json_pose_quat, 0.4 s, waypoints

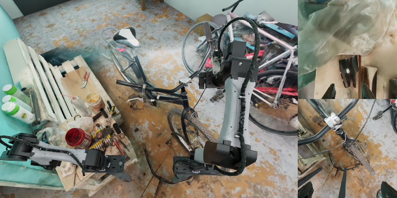R 283 -271 564, 47 0 -89, 0 -100 0, 93. L 78 588 68, 39 38 -84, 66 -75 -3, 39. Camera -139 -25 1111, 53 3 -85, 2 -100 -3
{"right": {"position": [0.283, -0.271, 0.564], "rotation": [0.001, -0.971, 0.002, -0.240], "gripper": 0.093}, "left": {"position": [0.078, 0.588, 0.068], "rotation": [0.113, -0.897, -0.336, -0.262], "gripper": 0.039}}

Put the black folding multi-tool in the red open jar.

{"left": {"position": [0.076, 0.592, 0.014], "rotation": [0.091, -0.898, -0.351, -0.250]}}
